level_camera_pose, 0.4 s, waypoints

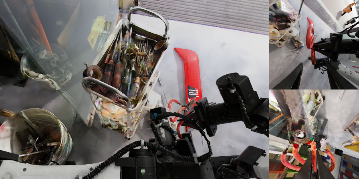R 170 579 152, -76 65 -2, 36 39 -85, 9. L 138 521 94, 45 67 59, 82 -58 3, 59. Camera 1044, 3 91 41, 100 -4 0
R543645288424565498536539415009 L535630273545567559582442503059

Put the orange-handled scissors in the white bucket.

R542641287421561497535542416000 L536630274547565559581441502060
